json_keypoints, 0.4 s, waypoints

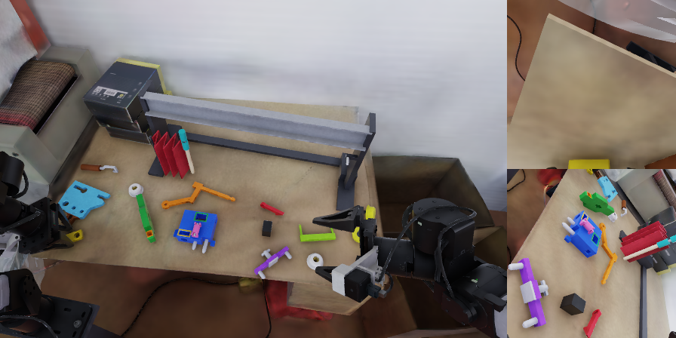R 178 -122 145, 12 93 -35, 63 20 75, 92. L 161 422 17, 15 -22 -96, 85 53 1, 40. Camera -49 -39 673, 57 10 -81, 17 -99 0
{"right": {"points": [163.0, -233.6, 187.3, 142.5, -133.6, 102.9, 213.2, -111.0, 186.7]}, "left": {"points": [142.9, 448.2, 132.3, 186.4, 438.0, 17.0, 135.6, 406.3, 16.2]}}

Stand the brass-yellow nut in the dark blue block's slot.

{"right": {"points": [163.0, -233.5, 187.4, 142.5, -133.7, 102.9, 213.2, -111.0, 186.7]}, "left": {"points": [143.1, 447.9, 132.0, 172.4, 429.1, 16.4, 149.5, 414.8, 16.1]}}
